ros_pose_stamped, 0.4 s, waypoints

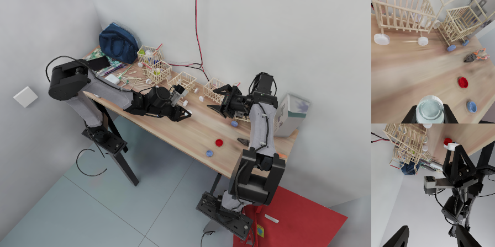R 289 -77 259, 2 90 -43, -94 -13 -32, 59. L 271 28 102, 59 -60 -54, -37 -80 47, 31. Camera -186 -247 907, 44 27 -86, 53 -85 0
right_pose: {position: {x: 0.2895, y: -0.0769, z: 0.2594}, orientation: {x: -0.692, y: 0.488, z: 0.297, w: 0.441}}
right_gripper: {position: 0.0593}
left_pose: {position: {x: 0.2709, y: 0.0284, z: 0.1025}, orientation: {x: 0.874, y: -0.086, z: 0.367, w: 0.306}}
left_gripper: {position: 0.0312}

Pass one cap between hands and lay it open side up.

right_pose: {position: {x: 0.2889, y: -0.0785, z: 0.2651}, orientation: {x: -0.693, y: 0.486, z: 0.293, w: 0.444}}
right_gripper: {position: 0.0605}
left_pose: {position: {x: 0.2535, y: 0.0691, z: 0.0524}, orientation: {x: 0.929, y: -0.208, z: 0.278, w: 0.125}}
left_gripper: {position: 0.0206}
